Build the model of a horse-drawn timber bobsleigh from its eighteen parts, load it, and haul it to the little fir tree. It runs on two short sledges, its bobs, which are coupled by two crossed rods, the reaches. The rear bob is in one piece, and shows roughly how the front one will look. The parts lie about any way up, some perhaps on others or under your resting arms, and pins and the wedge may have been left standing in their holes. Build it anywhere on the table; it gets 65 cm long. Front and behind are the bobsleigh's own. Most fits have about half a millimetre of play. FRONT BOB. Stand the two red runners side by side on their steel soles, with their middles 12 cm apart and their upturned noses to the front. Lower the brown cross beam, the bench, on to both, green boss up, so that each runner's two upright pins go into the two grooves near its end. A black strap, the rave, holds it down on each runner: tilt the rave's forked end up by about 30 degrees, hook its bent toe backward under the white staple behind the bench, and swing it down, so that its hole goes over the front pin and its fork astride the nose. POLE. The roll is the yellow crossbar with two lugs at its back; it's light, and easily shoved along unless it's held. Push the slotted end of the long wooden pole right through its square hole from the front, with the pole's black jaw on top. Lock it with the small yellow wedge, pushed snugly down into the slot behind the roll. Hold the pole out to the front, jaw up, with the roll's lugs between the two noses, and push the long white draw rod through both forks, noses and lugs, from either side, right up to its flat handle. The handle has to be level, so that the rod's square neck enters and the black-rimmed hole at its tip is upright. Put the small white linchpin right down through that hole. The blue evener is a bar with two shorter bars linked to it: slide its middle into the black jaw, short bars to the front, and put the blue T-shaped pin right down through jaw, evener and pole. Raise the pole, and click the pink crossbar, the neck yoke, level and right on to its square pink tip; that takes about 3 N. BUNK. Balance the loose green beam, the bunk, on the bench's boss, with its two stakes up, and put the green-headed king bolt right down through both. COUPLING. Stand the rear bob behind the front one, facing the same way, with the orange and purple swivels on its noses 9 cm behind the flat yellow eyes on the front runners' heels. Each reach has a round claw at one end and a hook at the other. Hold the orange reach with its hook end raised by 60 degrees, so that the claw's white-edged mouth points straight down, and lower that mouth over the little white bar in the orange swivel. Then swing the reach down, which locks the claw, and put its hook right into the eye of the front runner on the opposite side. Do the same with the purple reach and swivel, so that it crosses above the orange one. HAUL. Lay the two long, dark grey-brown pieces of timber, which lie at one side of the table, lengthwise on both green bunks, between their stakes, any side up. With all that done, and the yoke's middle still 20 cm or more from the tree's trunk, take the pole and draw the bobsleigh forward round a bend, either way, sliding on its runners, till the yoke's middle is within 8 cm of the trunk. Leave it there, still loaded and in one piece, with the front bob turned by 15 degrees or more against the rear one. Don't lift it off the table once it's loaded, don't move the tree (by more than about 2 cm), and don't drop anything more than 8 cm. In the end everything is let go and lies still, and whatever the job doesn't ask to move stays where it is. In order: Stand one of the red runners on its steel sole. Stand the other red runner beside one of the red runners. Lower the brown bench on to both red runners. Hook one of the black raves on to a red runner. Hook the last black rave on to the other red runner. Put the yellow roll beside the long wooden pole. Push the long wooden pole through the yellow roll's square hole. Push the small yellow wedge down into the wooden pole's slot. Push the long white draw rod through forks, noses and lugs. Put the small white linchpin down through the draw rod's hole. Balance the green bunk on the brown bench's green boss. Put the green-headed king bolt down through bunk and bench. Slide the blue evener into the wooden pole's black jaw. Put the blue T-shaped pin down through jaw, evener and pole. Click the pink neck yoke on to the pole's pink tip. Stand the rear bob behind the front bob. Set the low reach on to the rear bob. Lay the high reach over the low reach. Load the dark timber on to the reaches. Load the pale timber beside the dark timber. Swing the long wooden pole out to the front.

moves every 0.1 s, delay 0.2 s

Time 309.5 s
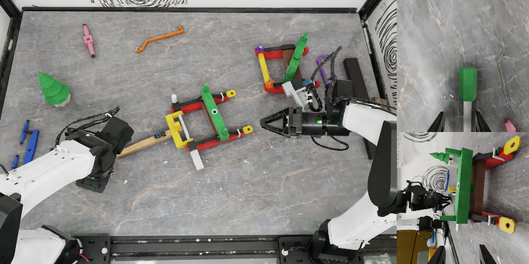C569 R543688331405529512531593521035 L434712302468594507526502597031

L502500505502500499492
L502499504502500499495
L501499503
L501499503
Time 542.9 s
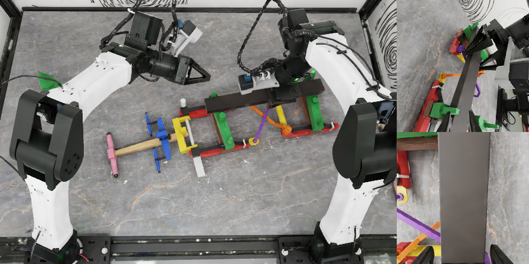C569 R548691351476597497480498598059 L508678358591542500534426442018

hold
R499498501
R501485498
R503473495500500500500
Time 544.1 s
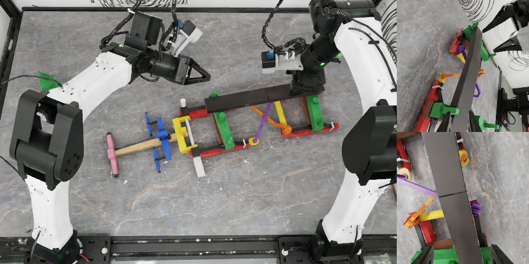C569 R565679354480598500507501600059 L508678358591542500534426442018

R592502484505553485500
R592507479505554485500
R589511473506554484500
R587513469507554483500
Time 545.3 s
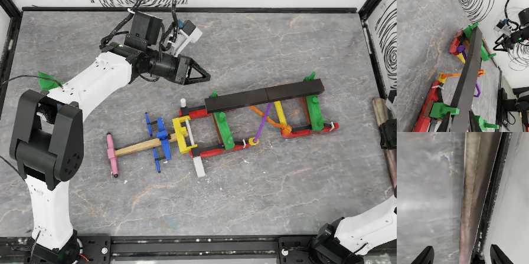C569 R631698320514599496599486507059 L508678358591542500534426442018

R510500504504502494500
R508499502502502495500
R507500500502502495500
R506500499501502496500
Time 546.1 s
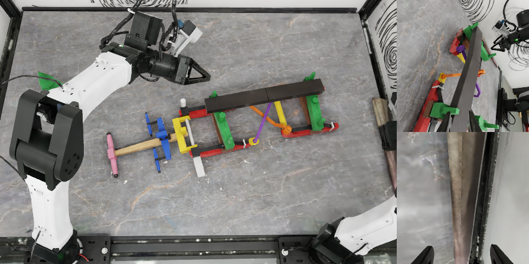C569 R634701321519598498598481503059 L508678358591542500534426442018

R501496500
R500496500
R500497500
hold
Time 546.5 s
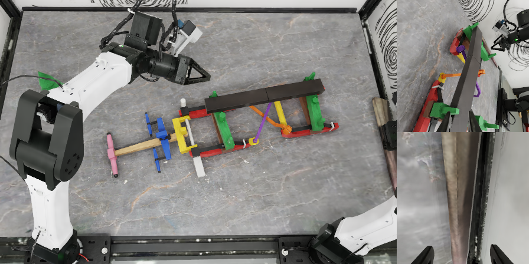C569 R635700321521598498598479502059 L508678358591542500534426442018

hold
hold
hold
R500508508501501505488
R501515515502503509488
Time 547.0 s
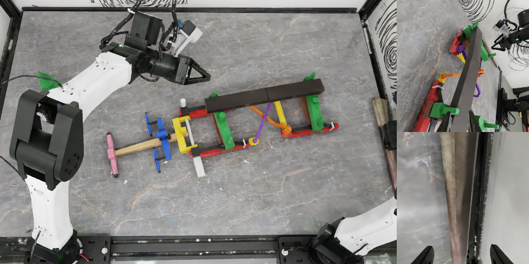C569 R635700321521598499598479502059 L508678358591542500534426442018

R503525518502503510492
R503534518501503510500
R500534510500501508500
R500529508501501506500
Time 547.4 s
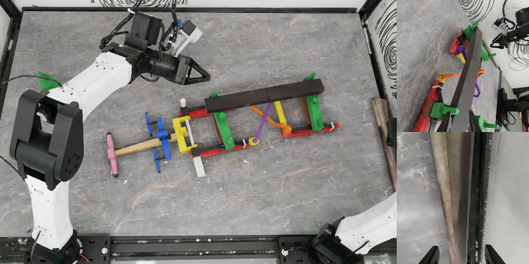C569 R636703323517599499599483499048 L508678358591542500534426442018

R501518508502500503500
R499513506
R497512504500500503500
R496512502499500504500
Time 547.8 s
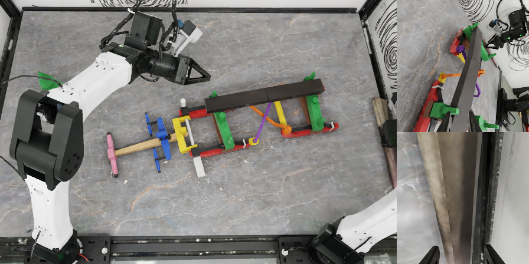C569 R637709325513599499599487498048 L508678358591542500534426442018

R496512501499499504500
R495512502499499504500
R497509502500499503470
R498504502500499502470
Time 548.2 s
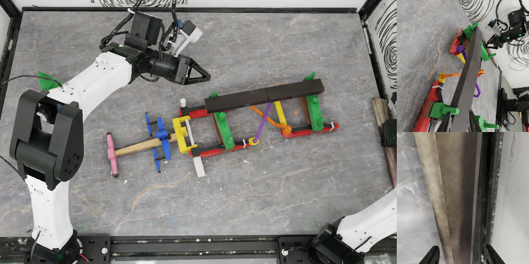C569 R637710325512599499599488498048 L508678358591542500534426442018

R499501502501500500484
R500500502500500500486
R500500502500500500486
R500500502500499500486
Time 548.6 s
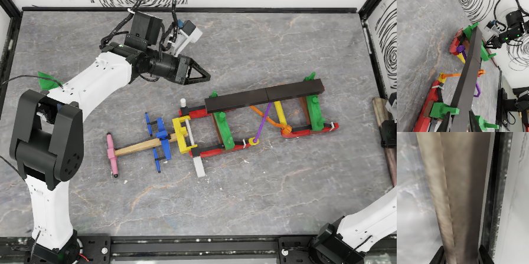C569 R636712325511599499599489498032 L508678358591542500534426442018

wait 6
R498497499
R495494499
R494491498
R493489498499500500490
R491484498
R489479499
R488474499
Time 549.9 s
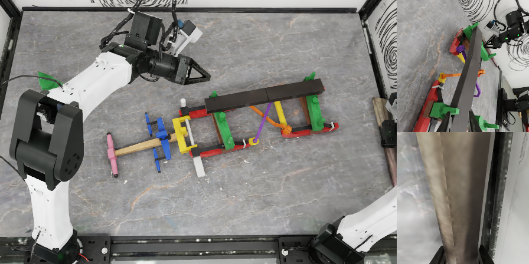C569 R636712325510599498599490498032 L508678358591542500534426442018

R488470499
R493472500502501498490
R496476500503501497490
R498481499502501498490
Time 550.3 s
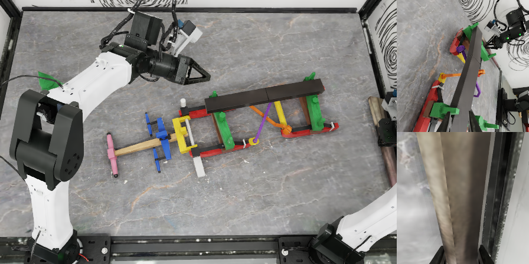C569 R633709325509600497600491499032 L508678358591542500534426442018

R498484499
R498484498
R499484499502501498490
R499486500502501498490
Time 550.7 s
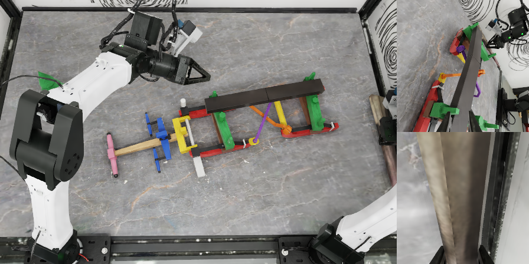C569 R632708325509600497600491499032 L508678358591542500534426442018

R500490501
R500496500
hold
hold
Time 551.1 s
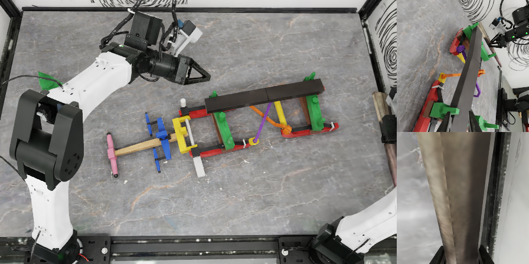C569 R632704325510599499599490498032 L508678358591542500534426442018

hold
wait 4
R495489499499497501490
R489478498497494503490
R472462511496482503490
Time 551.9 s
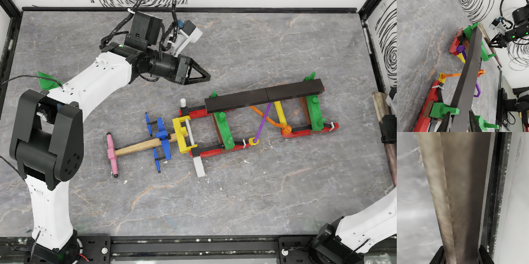C569 R632703325510599499599490498032 L508678358591542500534426442018

R458451522497471503490
R442443528497462503490
R434442524496458504490
R428446514495455505490
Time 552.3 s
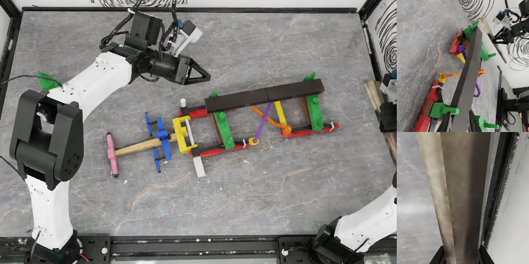C569 R625692332510599500598490515032 L508678358591542500534426442018

R424450507494454505490
R417460499494451504490
R413467496495448504490
R411482490495446503490
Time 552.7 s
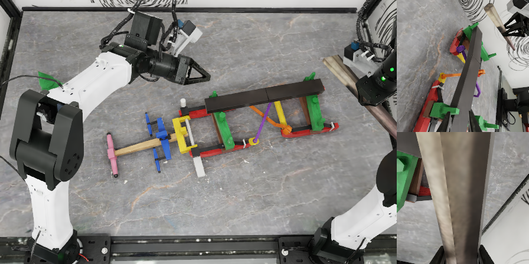C569 R602674343509599504581490557032 L508678358591542500534426442018

R411493488496445503490
R414508481496445503490
R416519476495446503490
R428527472495452502490
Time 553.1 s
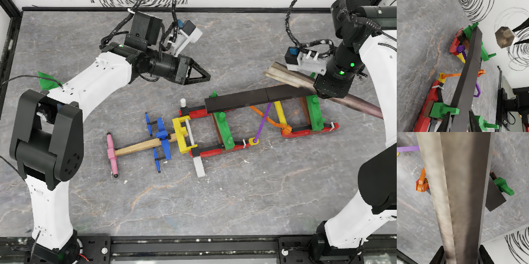C569 R573668343505600506538492592032 L508678358591542500534426442018

R437528475497458502490
R462528482498472502490
R481527488498483502490
R495518494499492502490
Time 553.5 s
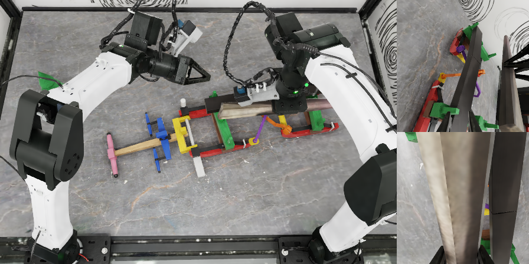C569 R549675335503600502490498599032 L508678358591542500534426442018

R500510498500496502490
R499504498500497502490
R500503497499497502490
R501503495498498501490
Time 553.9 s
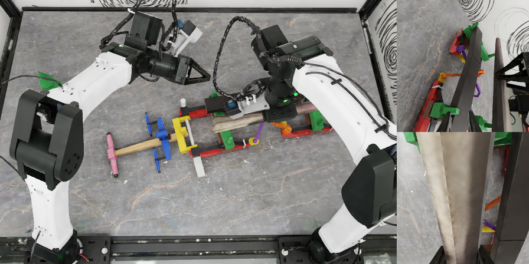C569 R545680333502600502481498598032 L508678358591542500534426442018

R501503494498498501490
R501503495
R501502496
hold
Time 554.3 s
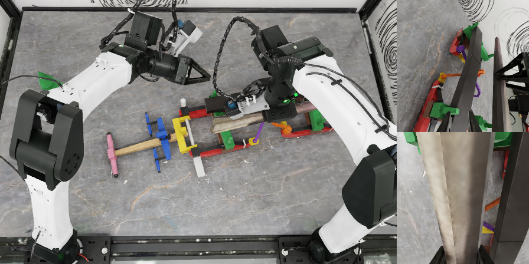C569 R545681333502600502479498598032 L508678358591542500534426442018

hold
hold
hold
hold
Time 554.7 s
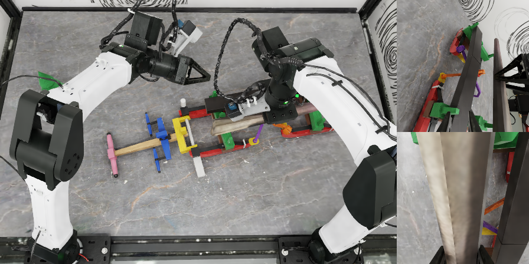C569 R545681332501600501479499598032 L508678358591542500534426442018

hold
R500508502
R500516504502501500490
R501523503
R502525503501501500490
R501518505
R500512507
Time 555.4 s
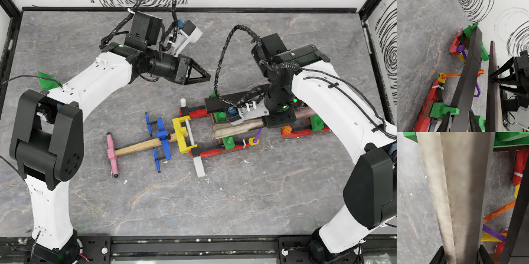C569 R546686331501600500479500598032 L508678358591542500534426442018

R499510505
R499509503
R500508502
R499504502
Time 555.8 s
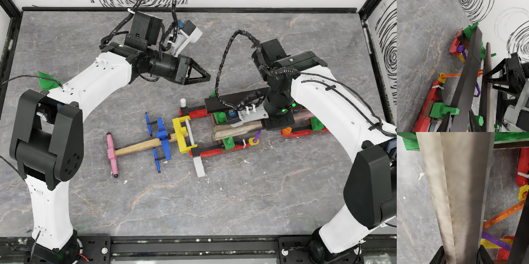C569 R546690332501600501480499598032 L508678358591542500534426442018

R499503502
R500503501
R500503501
R500503501
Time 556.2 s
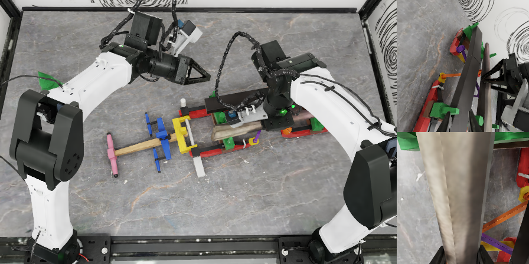C569 R546691332500600502480498598032 L508678358591542500534426442018

R500502500
R500502500
R500502500
R500502500
R500502500
hold
R500502500
hold
R500502500
hold
R500502500
R500502500
R501502500
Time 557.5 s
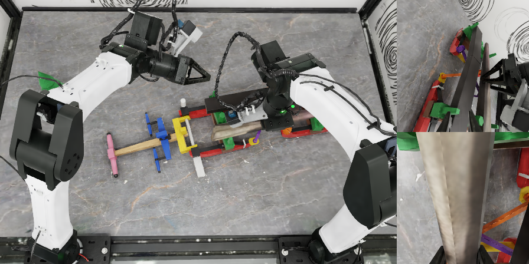C569 R546691332500600502480498598032 L508678358591542500534426442018

R501502500
R501502500
R500502500
R500502500
R500502500
R501502500
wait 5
R500501500499500499524
R500501500499500499524
R500501500499500499518
R501497499
R500495499
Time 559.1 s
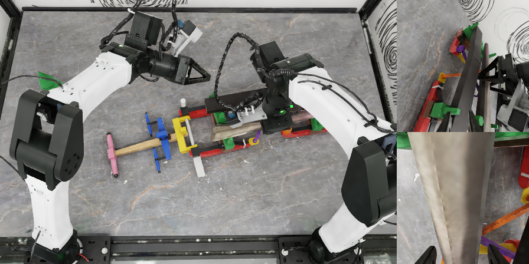C569 R547693333502600501480499598054 L508678358591542500534426442018

R500496499
R499496499
R500496499
R501484495 L488505498507500506500
R502472492498500500500 L476510495514501512500
R499458497500502502500 L456516484522503520505
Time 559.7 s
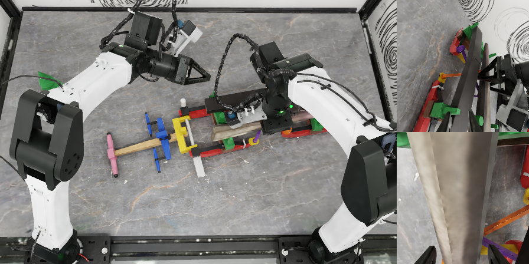C569 R547693332502600500480500598054 L508678358591542500534426442018

R496448501503503504500 L439514475529505526505
R504448497505514508500 L427510466532509530515
R514453491506525512500 L423509461534514533512
R525460483506537517500 L425516455529518534509
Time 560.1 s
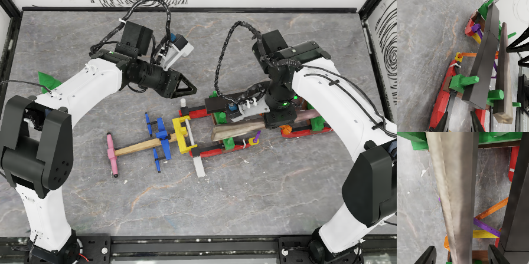C569 R546682333501600502481498598054 L497684351582557505544443431025

R530465481508544520500 L426523450524521536500
R528474476507547523500 L431526449519522534500
R523477479509547525500 L434525449516523532500
R518481481510546526500 L444523455512521528500
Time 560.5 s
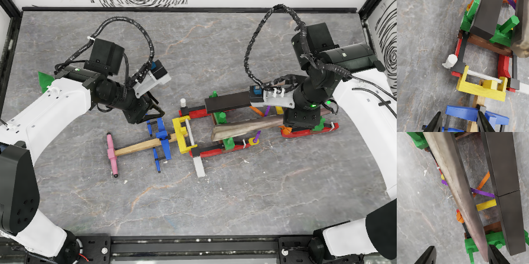C569 R556670328490599512518490598054 L476687337563577512543477413036

R516482484511545527500 L453522460510518524500
R512485487511540525500 L472524473505513517500
R509487491511535523500 L486527482502508511500
R503490497509526519500 L494519493500504507500
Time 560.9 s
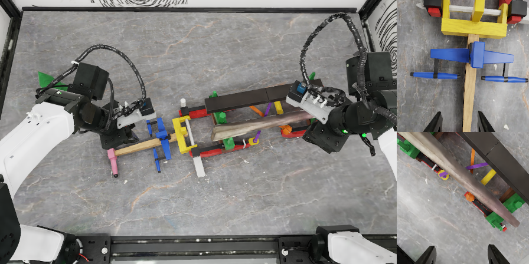C569 R566665317480594527563491577054 L462694324546588511529497404036

R501493501508519516500 L496513497500502504500
R498494506507511511500 L496508499501501503500
R497495509506506508500 L496506498501501503500
R496494511506502505500 L496506497500500503500
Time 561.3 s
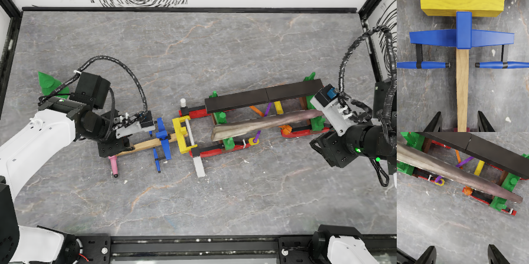C569 R569663312476589539583498556054 L460698321542590509524499403036

R496495511506501504500 L496506496500500503500
R497495511506500504500 L496505497
R497495510506500503500 L498502498
R497495509505500503500
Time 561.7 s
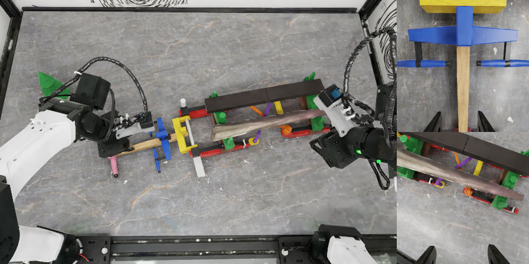C569 R569663312475588540585500553054 L459699321540591510524499403036

R498496507504500502500
R499497504
hold
hold
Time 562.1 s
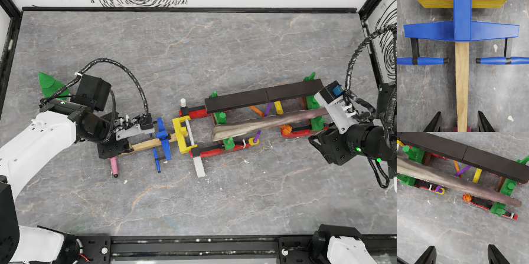C569 R568662314472586544585501553054 L459700320539592509524500403036

hold
hold
hold
hold
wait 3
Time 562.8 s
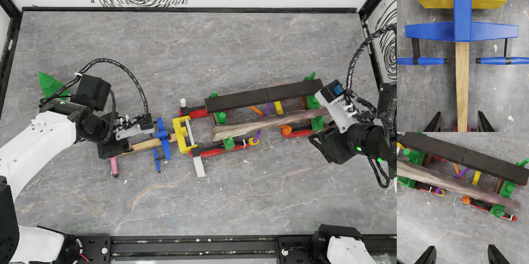C569 R568662315472585545585500553054 L459700321539592510524500403036

hold
L504507502
L508514504502499500500
L510522503
L510528503499498501500
L507526504498497501500
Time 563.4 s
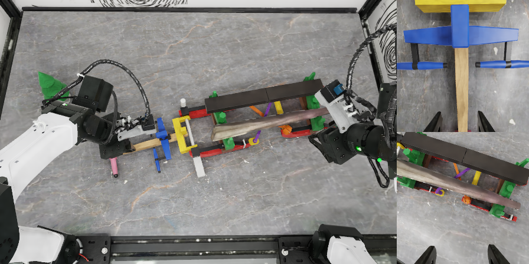C569 R568662315472585545585500553054 L460701320540591511523502403036

L505522505498497501500
L502515504
L501510504
L500507503499498501493
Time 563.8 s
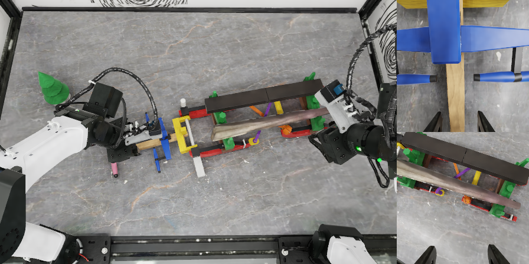C569 R568662315472585545585500553054 L463707320539591510522501403036

L499507501499498501493
L499507500498498501500
L499507500498498501500
L499506500
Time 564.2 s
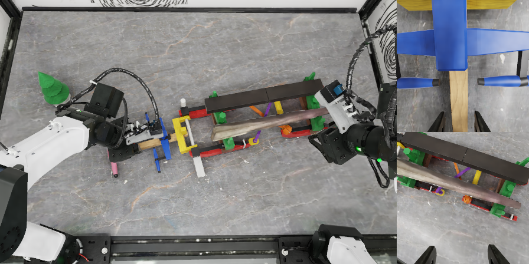C569 R568662314472585544585501553054 L463708321539591511523502403030

L499504500
L500501501499499500494
L500500500500500500494
hold
